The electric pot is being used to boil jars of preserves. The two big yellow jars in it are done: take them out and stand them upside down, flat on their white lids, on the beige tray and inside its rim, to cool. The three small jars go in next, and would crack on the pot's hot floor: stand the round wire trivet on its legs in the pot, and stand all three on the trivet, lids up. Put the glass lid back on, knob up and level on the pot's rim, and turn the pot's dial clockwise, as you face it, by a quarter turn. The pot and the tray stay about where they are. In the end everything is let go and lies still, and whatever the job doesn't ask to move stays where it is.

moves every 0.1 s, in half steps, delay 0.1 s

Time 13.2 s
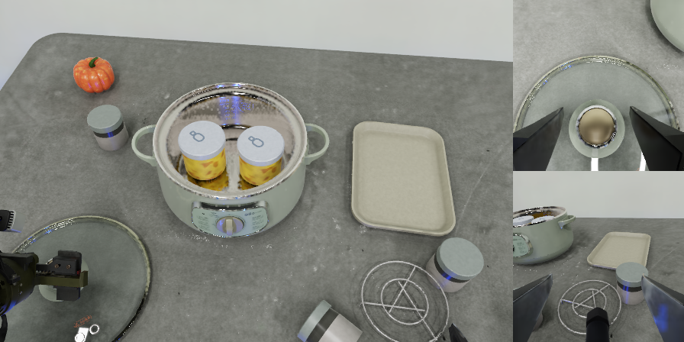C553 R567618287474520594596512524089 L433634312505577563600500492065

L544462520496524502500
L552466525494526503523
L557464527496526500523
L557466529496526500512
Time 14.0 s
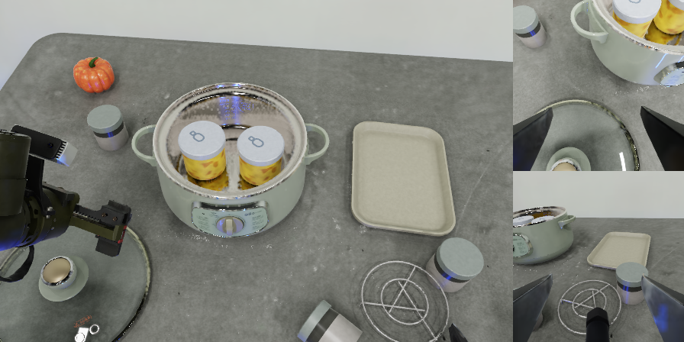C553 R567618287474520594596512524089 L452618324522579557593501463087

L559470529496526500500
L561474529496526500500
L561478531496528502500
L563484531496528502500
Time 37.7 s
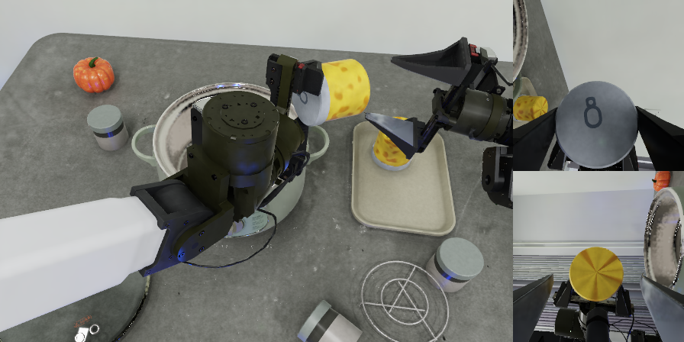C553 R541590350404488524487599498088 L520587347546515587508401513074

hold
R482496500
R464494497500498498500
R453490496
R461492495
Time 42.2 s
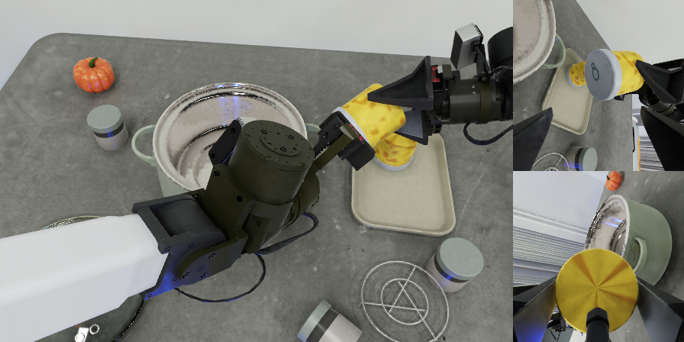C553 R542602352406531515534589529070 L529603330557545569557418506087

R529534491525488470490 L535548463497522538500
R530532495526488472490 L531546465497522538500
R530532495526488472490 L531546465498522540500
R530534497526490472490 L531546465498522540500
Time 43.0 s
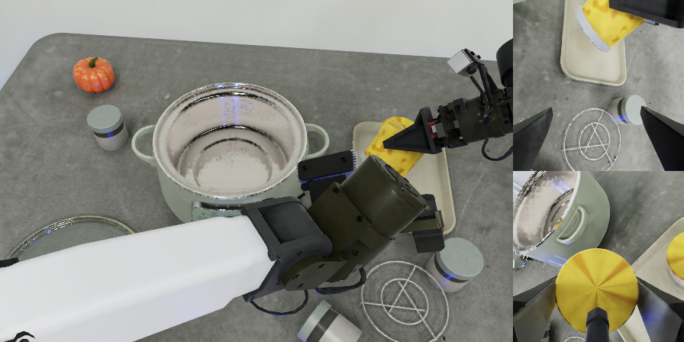C553 R554618351426565519562553558070 L543619315547573550587454486087

R528528502527490469490 L525546466500522540500
R528528504529490469490 L525546466500520542500
R514512503521492482490 L512532479500512528500
R512510505517492486490 L508530481500510526500
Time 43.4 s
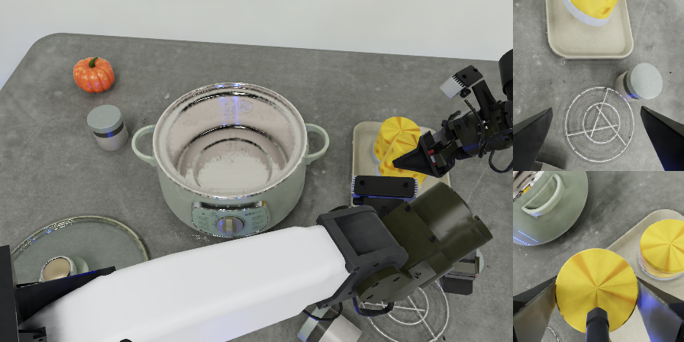C553 R560625351441576526567529568070 L550627308535583543593474473087

R512512501517492486490 L513526485500510524500
R514514501517492484490 L513530483500512526500
R506504501511494491490 L505524486500508518500
R502500502511494493490 L503518492501506516500
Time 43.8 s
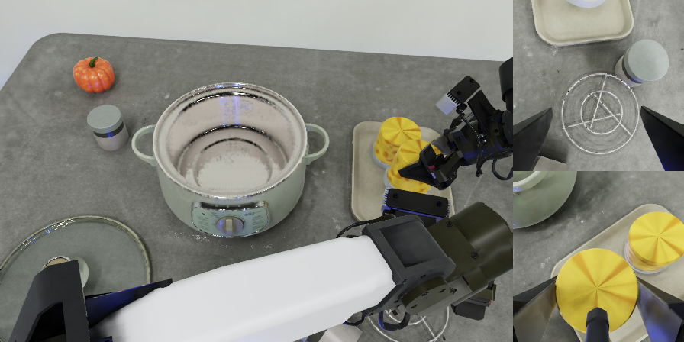C553 R563629351449580531567515572070 L553631305527588540593486466087

R500500500512494495490 L506514495501504514500
R502502500510496495490 L505516492501506514500
R502500502510496495490 L501518490501504514500
R500500502508496495490 L503514494501504512500
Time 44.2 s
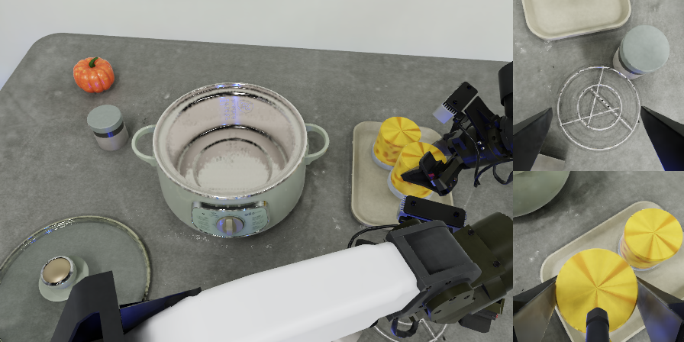C553 R565631351453582534567507574070 L554633303523590538592492462087

R500500502508496495490 L503514494501504512500
R500500500508496495490 L501516494501504514500
R498498500508496497490 L500514496501502510500
R496494500506496501490 L496512498503500508500
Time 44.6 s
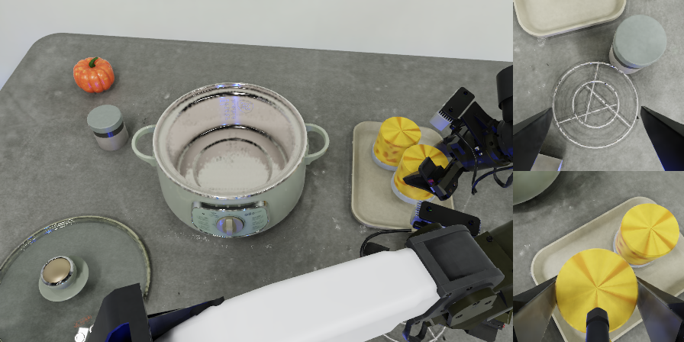C553 R567633351458583536566501575070 L556635301519591537591497459087

R494492501502496504490 L496506502
R494492499503496506490 L496504504
R494492499503498506490 L496504502
R492494499501498506490 L498504502
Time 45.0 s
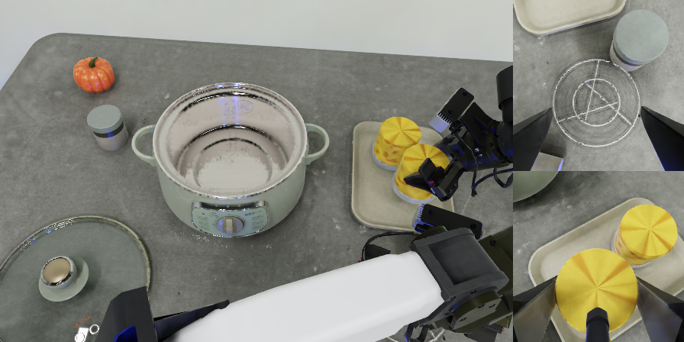C553 R567633351458583537565499576070 L556636301518591537591499459087

R492492499 L498504502
R494494499
R496496498
hold
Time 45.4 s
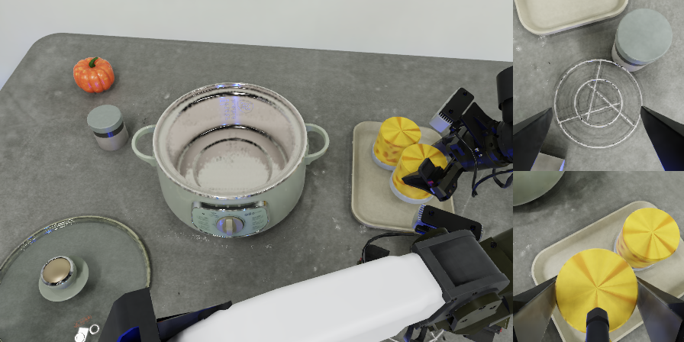C553 R566632351456582537565500576070 L556636301516591538591500459087

hold
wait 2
R502510500 L505516506
R502522500 L507530511
R502530500 L509542513
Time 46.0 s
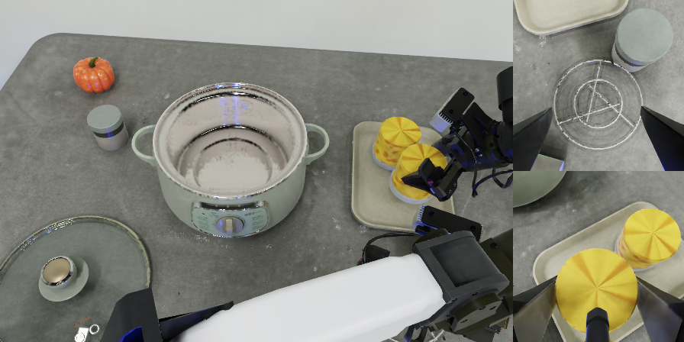C553 R565633351456582537565501576070 L556638302516591538591501459087

R502532502 L507540513
R502526502 L507530509
R502522502 L507524505
R502520502 L504522504
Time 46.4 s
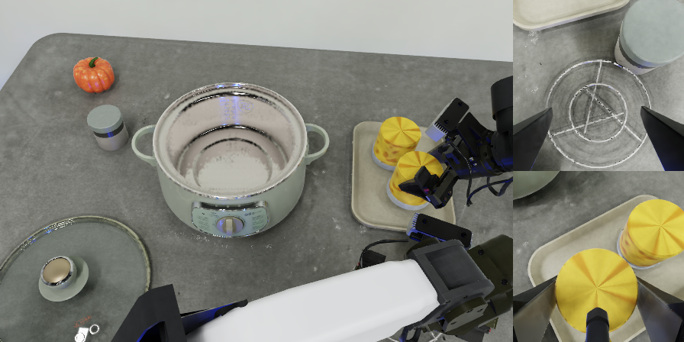C553 R565637351456582537565501576070 L557644304516591538592501460087

R502520502 L502522502
R502516500 L502514502
R502514500 L502512502
R500514500 L502514502500502498500
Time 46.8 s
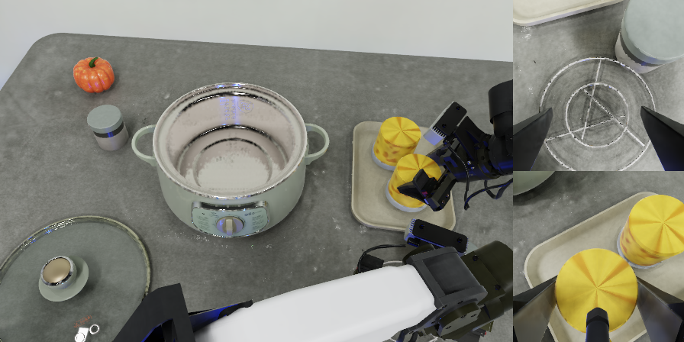C553 R565639351456582537565500576070 L557648304516591538592501460087

R500514500 L502514502
R500514500 L504510502
R502510500 L504510502
R502508500 L502508502
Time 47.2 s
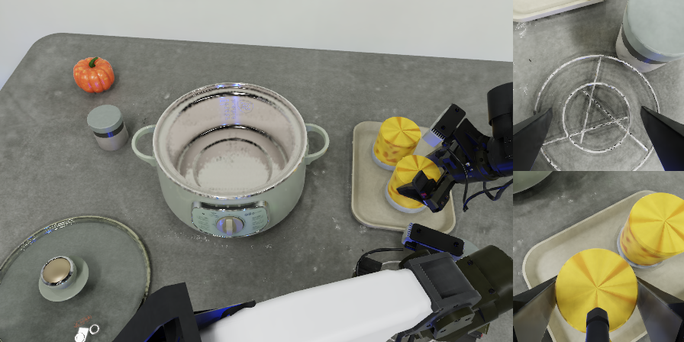C553 R566640351456582537565500576070 L557650304516591538591501460087

R500508500
R500508500500500500520 L502500502498502498460
R502506500500500500520 L500500500498502498460
R502504500500500500516 L502500500498502498460
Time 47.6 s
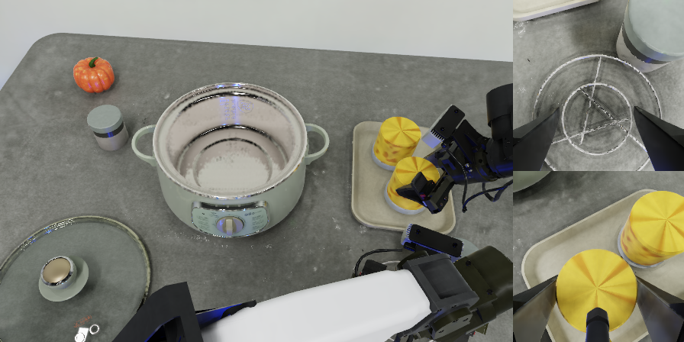C553 R565640351456581537564500576079 L557651304517591538591501459070

R504506498 L502502498498500500460
R502506498 L500500498498500500460
R502504498 L500500500500500500460
hold
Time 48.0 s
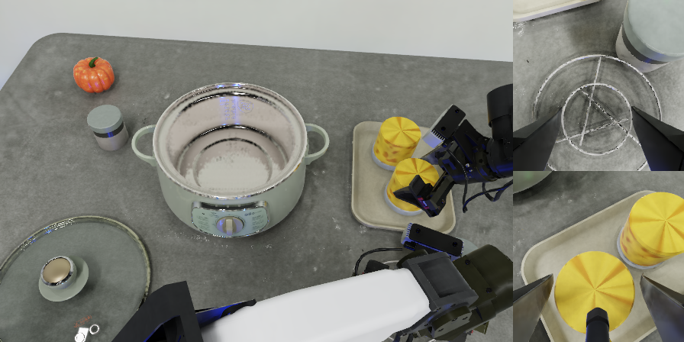C553 R565640351455581537564500576088 L557651304517591538591500459067

hold
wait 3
L494484501
L490468501
L483452508
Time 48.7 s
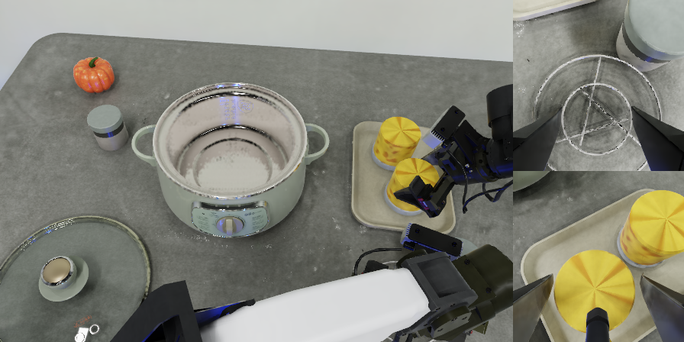C553 R566640351456582537564500576088 L557650304517591537591500459067

L477440514502496500490
L470434521
L466432525500496500490
L466428529502496500490
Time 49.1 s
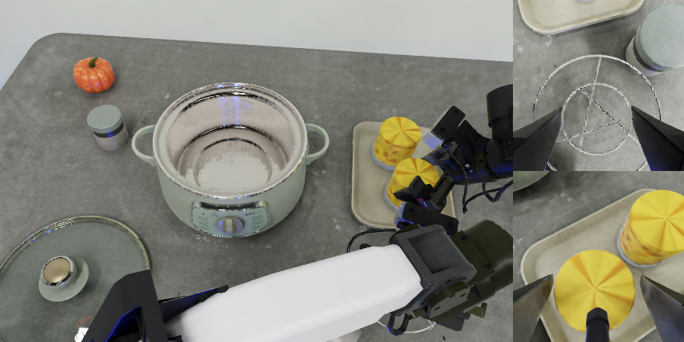C553 R566640351456582537565500576088 L552640306516591537592500461067

L465428531502496500490
L472444523
L470444523502496502490
L466438525
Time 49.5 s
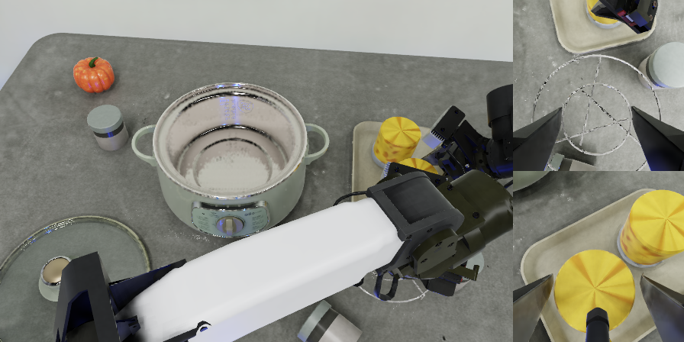C553 R566640351456582537565500576088 L547629312516591538593499464067

L468444523500496500490
L464446527502498498490
L459446532504498498490
L472458523
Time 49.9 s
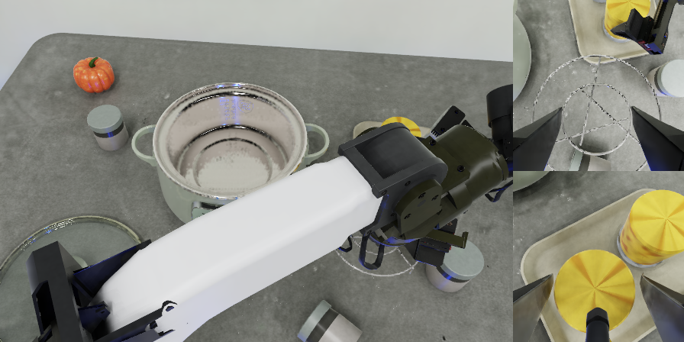C553 R566640351456582537565500576088 L541619317515591539594499466067

L468464525502498500490
L461464532502498500490
R500480500 L448462543502496500490
R500460498 L442464551
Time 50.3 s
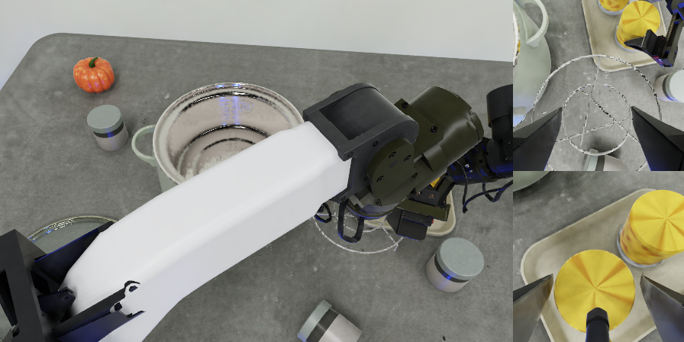C553 R566640351456582537565501576088 L535613322516591539594498467067

R498442496498500496500 L442478547500496502490
R493432493495500492500 L444486545500496504490
R484444475491502487500 L444492543498496504490
R470458458489502485500 L442492547498496504490
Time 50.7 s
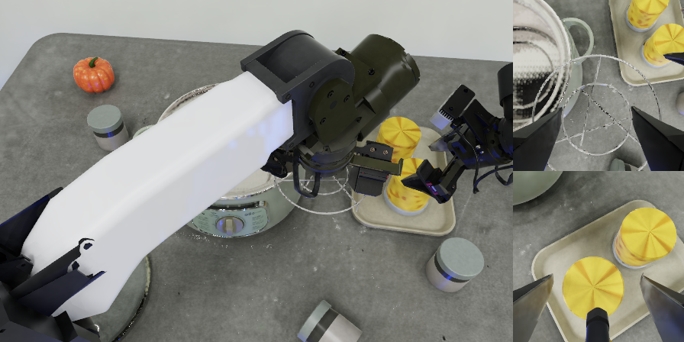C553 R566630350459584536565499576088 L523610332513591540596499472067

R461472445486502483500 L442494547
R459480441484502481500 L444494547502498502490
R456490438484504479500 L448500547502498500490
R456496436484504479500 L448500551504498498490
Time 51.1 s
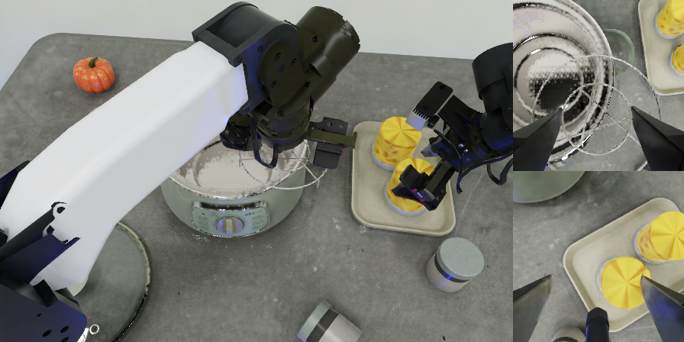C553 R558625341469591528564498577088 L511610341510592539597500475067

R456496438484504479500 L448508551504498498490
R456496438484504479500 L450512549504498500490
R458498435486504479500 L456520546504498500490
R458500435486506479500 L458528544504498498490
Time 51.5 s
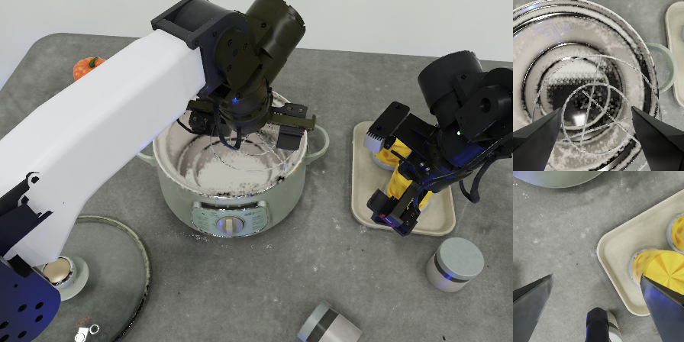C553 R549625329482597519564497577088 L501614350508592539598500478067

R458500437486506479500 L462534544504496498490
R458502437486506479500 L464536541506496497490
R460504439486506479500 L482518526
R460506439486506479500 L497500512
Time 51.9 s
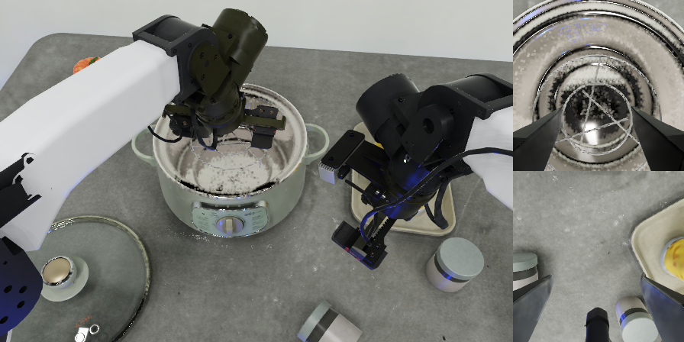C553 R540626317496599510564495577088 L492623357507592539598500481067

R460512439486504479500 L507488507
R460514439486504479500 L506490503
R477508464491504487500 L504490502
R481508468493506487500 L504490502
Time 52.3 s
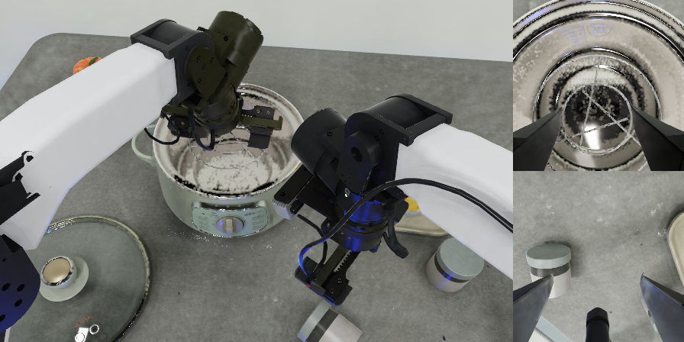C553 R532628306508600501563494578088 L492623358508591540598500481067

R481510468493506487500 L502490504
R477512462493502487500 L502494502
R488506475495502490500
R490502483497504492500
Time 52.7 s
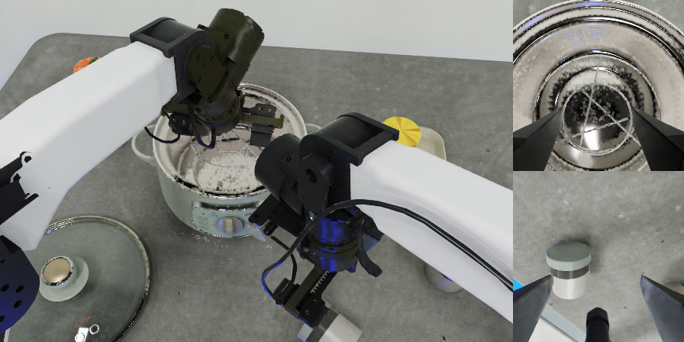C553 R527631300515599496563493577088 L493622358508591541598500481067

R490504483497504492500
R490506481495502492500
R493504485497502492500
R493502487497502494500
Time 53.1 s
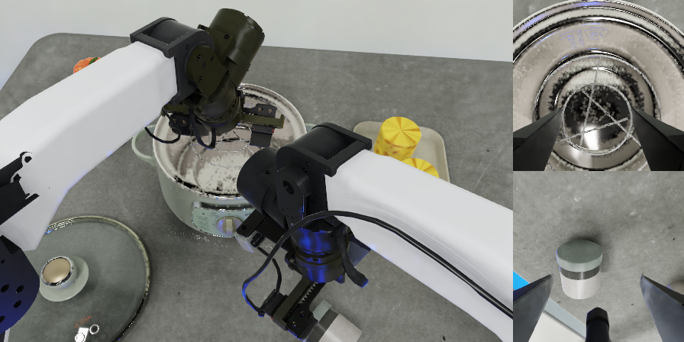C553 R525632297519598493564493577088 L493622358509591541598500480067

R493500487497502494500
R495502486497502494500
R495502486497500494500
R497500490
